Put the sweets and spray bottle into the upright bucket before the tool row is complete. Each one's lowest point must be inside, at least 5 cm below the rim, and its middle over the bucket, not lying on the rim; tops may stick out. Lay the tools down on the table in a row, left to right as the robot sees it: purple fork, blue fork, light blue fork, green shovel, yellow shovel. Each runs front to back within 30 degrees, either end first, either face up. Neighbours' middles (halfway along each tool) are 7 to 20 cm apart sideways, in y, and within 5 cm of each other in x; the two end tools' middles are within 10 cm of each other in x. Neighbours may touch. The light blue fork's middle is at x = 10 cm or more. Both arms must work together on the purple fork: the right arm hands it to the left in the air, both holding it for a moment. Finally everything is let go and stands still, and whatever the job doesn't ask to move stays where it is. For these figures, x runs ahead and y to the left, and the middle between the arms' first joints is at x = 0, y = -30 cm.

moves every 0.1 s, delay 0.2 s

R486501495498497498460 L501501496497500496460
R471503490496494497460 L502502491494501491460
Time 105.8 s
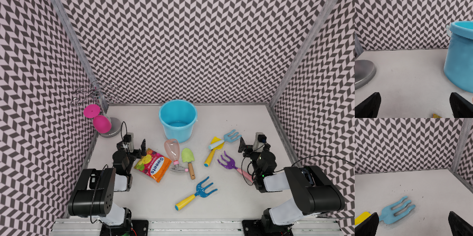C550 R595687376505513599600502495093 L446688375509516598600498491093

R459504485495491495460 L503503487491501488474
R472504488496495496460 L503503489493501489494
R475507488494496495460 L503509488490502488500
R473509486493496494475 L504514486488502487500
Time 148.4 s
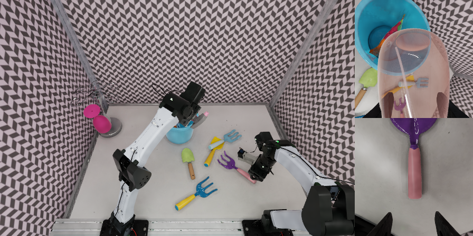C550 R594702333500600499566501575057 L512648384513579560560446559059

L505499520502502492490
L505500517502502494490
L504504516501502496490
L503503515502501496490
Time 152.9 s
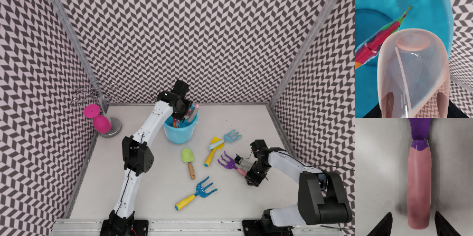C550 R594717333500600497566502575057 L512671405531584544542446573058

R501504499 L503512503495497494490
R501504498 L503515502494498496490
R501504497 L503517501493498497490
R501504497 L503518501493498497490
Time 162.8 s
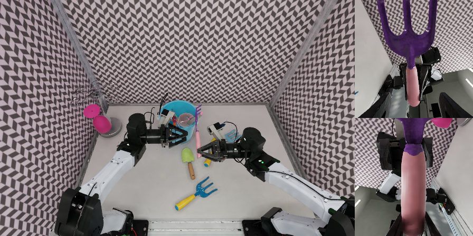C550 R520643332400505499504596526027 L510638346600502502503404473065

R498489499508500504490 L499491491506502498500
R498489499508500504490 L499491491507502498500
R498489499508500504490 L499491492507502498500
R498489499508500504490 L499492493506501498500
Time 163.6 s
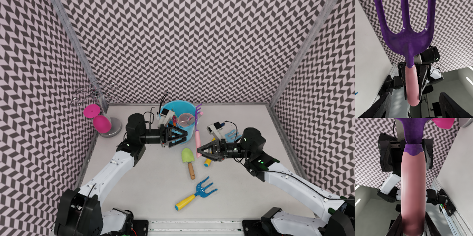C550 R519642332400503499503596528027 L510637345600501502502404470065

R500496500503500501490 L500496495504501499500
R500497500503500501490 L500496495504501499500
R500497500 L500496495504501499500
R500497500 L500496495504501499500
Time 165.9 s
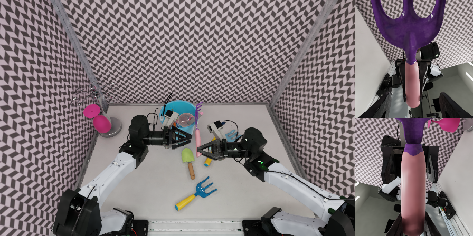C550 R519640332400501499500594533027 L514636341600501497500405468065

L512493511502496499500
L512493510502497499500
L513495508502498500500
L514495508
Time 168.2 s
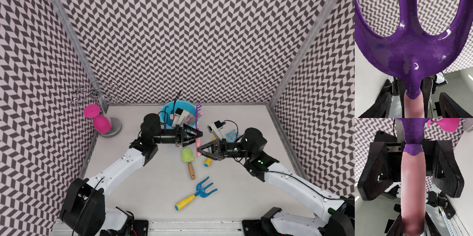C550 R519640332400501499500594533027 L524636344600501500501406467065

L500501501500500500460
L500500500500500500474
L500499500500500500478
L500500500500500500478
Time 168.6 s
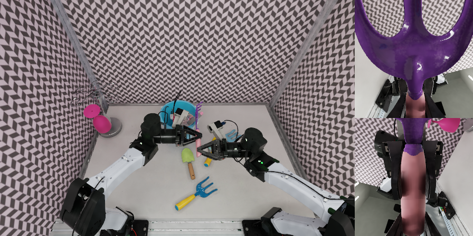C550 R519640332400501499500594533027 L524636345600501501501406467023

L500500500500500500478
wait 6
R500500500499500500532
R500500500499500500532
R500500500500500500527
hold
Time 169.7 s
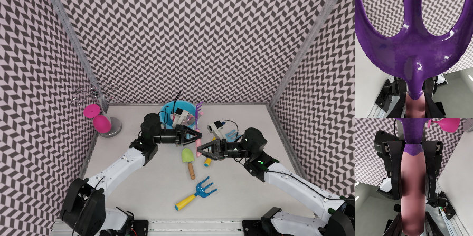C550 R519640332400501499500594533057 L524636345600501501502406467023

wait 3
R515500500 L485502499500500501490
R530500500 L471504499500499503490
R543499499 L458507498499499504490
R534497496 L464506495499500503490
R520504489503493496500 L468517489498501509490
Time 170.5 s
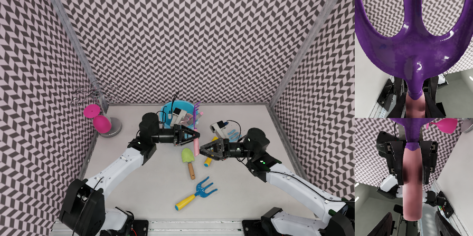C550 R524641333400501501501594533058 L520636346600503503504406467023

R510513486505488492500 L470529487496501515490
R508515488505488491500 L471531488495501516490
R504513490509487491500 L467530488496500518490
R499517488510486490500 L466533485495500519490
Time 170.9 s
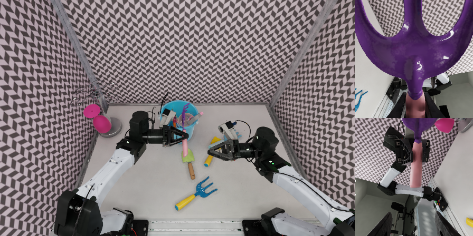C550 R531642331400504497503593537058 L510640347599512506514406468023

R498517489508488490500 L471530485495500517490
R498519486508487490500 L469535486494499519490
R496520482509485489500 L468540487493499521490
R496517484508487491500 L471535489493498518490
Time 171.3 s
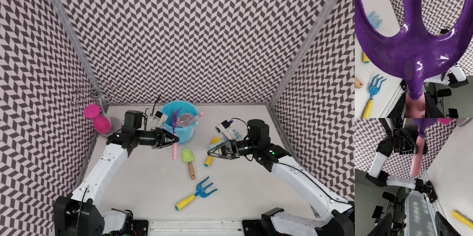C550 R530647331402516487508587548058 L500648345595531509532410470023

R497518484509487490500 L469535488493498519490
R498520483510487488500 L467535487493498520490
R498515486509489490500 L470529490494498517490
R498516486509488489500 L469530489494497518490
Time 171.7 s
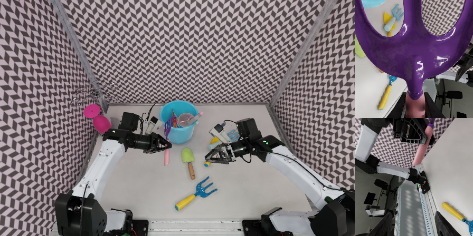C550 R528652327407528476509581558058 L491658344586550511551417475023

R498518486509488488500 L468532489494497519490
R497514489508489490500 L471528490494497517490
R498516488508488489500 L469530489493497518490
R498516488509488488500 L467534489492496520490
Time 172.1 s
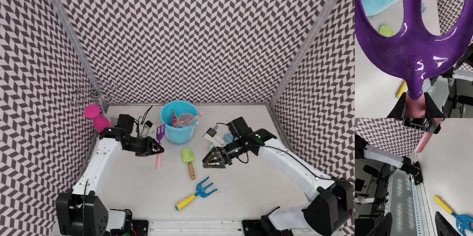C550 R526657325413539470509574567058 L483665344577563512564426478023

R498513489508489489500 L470531489492496517490
R498515489508489489500 L468535488492496518490
R498516489508489488500 L466538486491496519490
R498514491507490489500 L469535486491496517490
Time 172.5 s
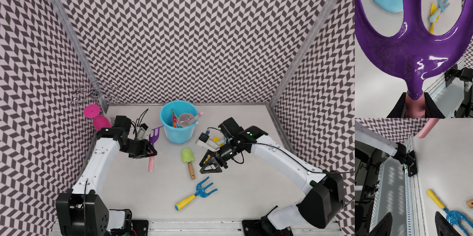C550 R523662322422552465507563577058 L473673344562577514579441482023

R498515491508489488500 L467535486491495518490
R498516491509489487500 L465536486491495520490
R499513491507490489500 L469533487492495517490
R499515491507490488500 L467534488492495518490
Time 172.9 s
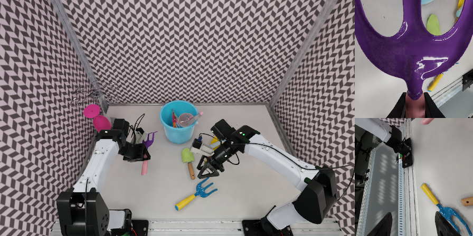C550 R521667320431562463504555583058 L465680343548587513588454486023

R499516491508490487500 L465535489493494520490
R499514492507491488500 L469532490493495518490
R499515492507490488500 L467534489493494518490
R500515493508490487500 L465535490493494519490
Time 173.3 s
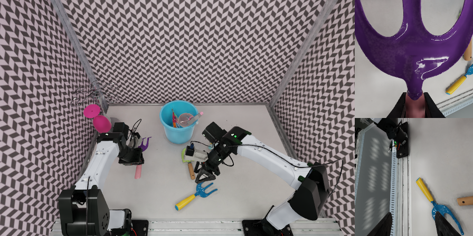C550 R519672317442572463499545589058 L457689341530595511595470491023

R500514493507491488500 L467534489494493518490
R501513492507491488500 L471538490494494516490
R502513493507491488500 L474541490495494514490
R501514493507491487500 L476547491495494512490
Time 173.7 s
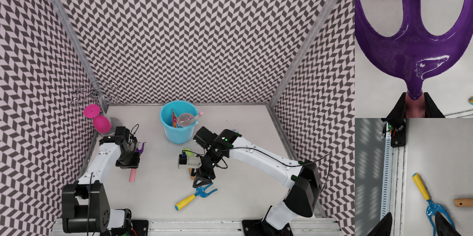C550 R517677315453581465493536593058 L448698341513599509599487495023

R502510495505493490500 L482535491496494509490
R502513494506492488500 L488535494498495506490
R501515493509490486500 L492537495499496503490
R498519490511487483500 L495532493498496501490
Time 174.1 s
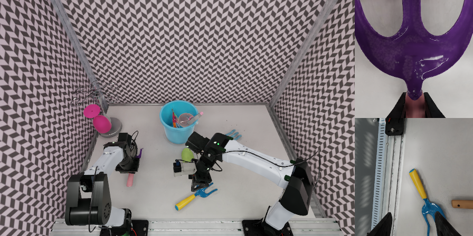C550 R515681313464588469487528595058 L443710340502600506600498496023

R498522489512485482500 L496521491497496501490
R500523491513486481500 L496508494499496500490
R501522493514486481500 L496504493498496500490
R502521494515486481500 L497505489497496500490
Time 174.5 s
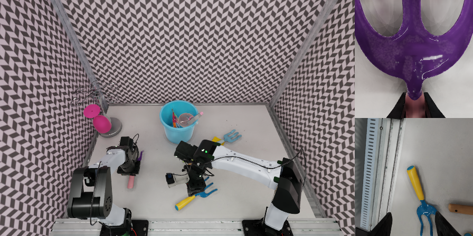C550 R511688310481596478474517595058 L442717341501600508600500496023

R502520494515486481500 L498505487496496500490
R506514498510491485500 L498505486495496500490
R507512499510492486500 L498505485495496500490
R507510499509492486500 L498505485495496500490
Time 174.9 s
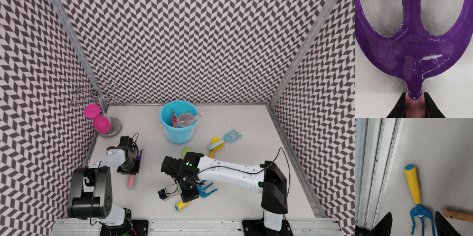C550 R509694307496599490462508592058 L442717342501600509600500497023

R505510497509492486500 L497505485495496500490
R506508496506494488500 L497505485495496500490
R509507498505495489500 L498505485495496500490
R509505499504496490500 L498505485495496500490
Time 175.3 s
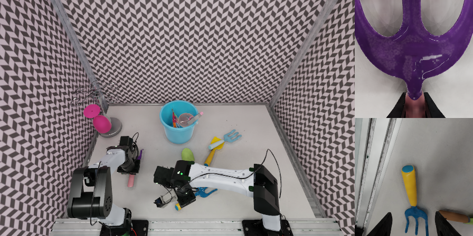C550 R507698306504600500454502589058 L442717342501600509600500497023

R508505498504495489500 L498505485495496500490
R507507496504495489500 L497505485495496500490
R508507496504495488500 L498505485495496500490
R509506497504496489500 L498504486495497500490
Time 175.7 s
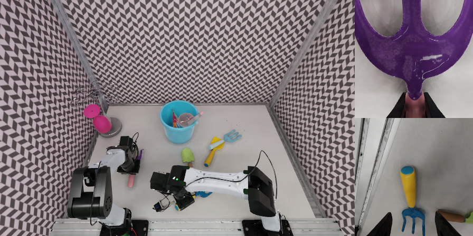C550 R506701305509599507449499586058 L442717341501600509600500497023

R510502498503497491500 L498504488496497500490
R511500499501499492500 L498504488496497500490
R511499499500500493500 L498504488496497500490
R511499499499500493500 L498504488496497500490
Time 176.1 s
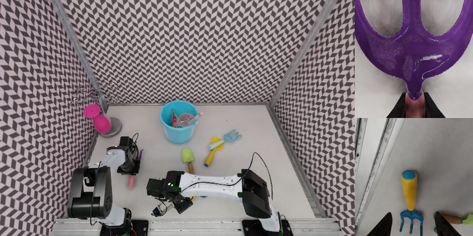C550 R505703304512599511446498584058 L442717341501600509600500497023

R511499499499500493500 L498504488496497500490
R511499499499500493500 L498503490497497500490
R511500499499501493500 L498502492497498500490
R511500498499501493500 L498501492497498500490
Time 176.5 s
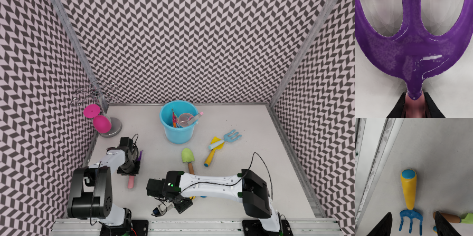C550 R505702304513599511445497584058 L442718340501600508600500498023

R511500498499501494500 L498501492497498500490
R511500498499501494500 L498501492497498500490
R511500498499501494500 L499501493497498500490
R511500498499501494500 L499501493497498500490
R511500498499501494500 L499501494
R510500499499501494500 L499501495
R507500499499500495500 L499501495
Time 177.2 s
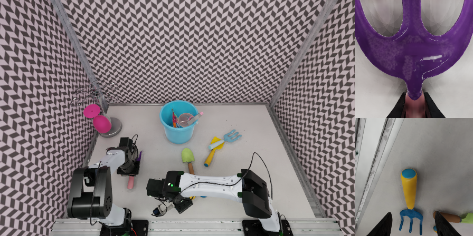C550 R506702304514598511445498584058 L442718340500600507600500499023

R504500500499500497500 L499501495
R502499500 L499501495
R502499500 L499501495
L499501495
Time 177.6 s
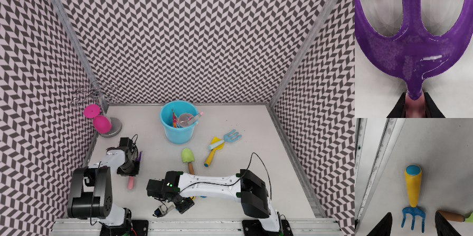C550 R508703304518598511445501584058 L442718340500600507600500499023

L499501496
L500501497
L500501498
L500501498
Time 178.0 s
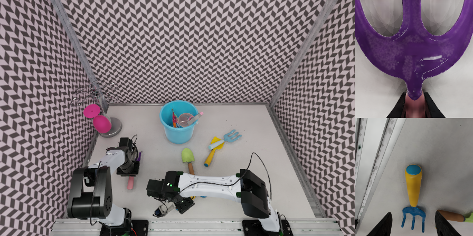C550 R508703304518598511445501584058 L441718339500600506600500500023

hold
hold
L500501498
L500501498
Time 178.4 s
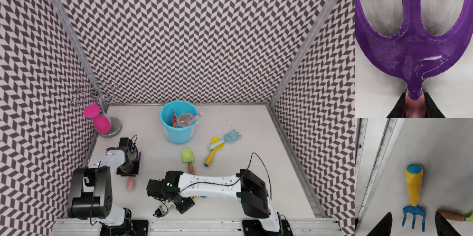C550 R508702304518598511445501584058 L441718339500600505600500500023

hold
hold
hold
hold
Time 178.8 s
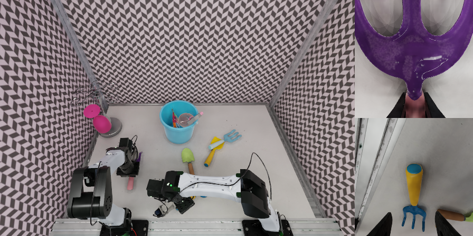C550 R508702304518598511445501584058 L441718338500600505600500500023

L500500500501500500529
L500500500501500500529
L500500500501500500525
hold
hold
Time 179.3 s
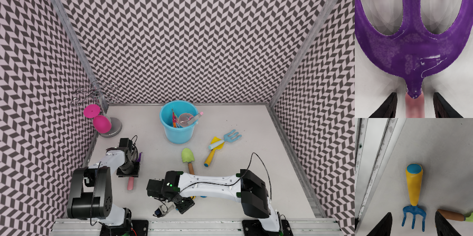C550 R508702304518598511445501584058 L442718338501600505600499500050

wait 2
R501508500 L500485501
R502516501 L500470501
R504524501 L500457502
R504529501 L489454505503500500500
R502530502 L478458502503499500500
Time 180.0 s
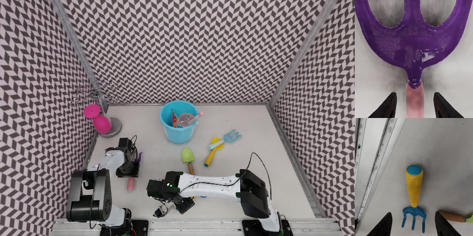C550 R508704304519598510445502584058 L442715337500600505600500500051

R499526503 L475468497501499500500
R498525503 L472473497502501500500
R498524502 L469476500504503500500
R499525502 L465477502506503500500
